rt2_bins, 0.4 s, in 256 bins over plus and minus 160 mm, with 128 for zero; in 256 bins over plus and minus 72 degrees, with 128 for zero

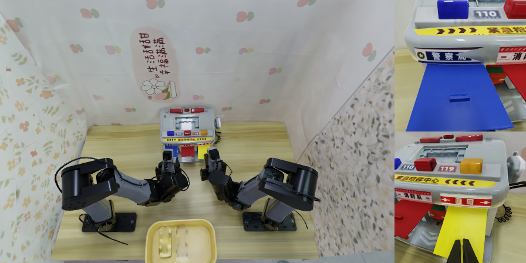R 240 -69 88, 92 31 -23, 30 -95 -6, 4. L 240 77 60, 94 -7 -33, -6 -100 3, 39. Camera -163 -25 898, 55 -1 -84, -1 -100 0

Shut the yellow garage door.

0 147 129 107 121 131 121 243 145 126 124 123 122 135 255
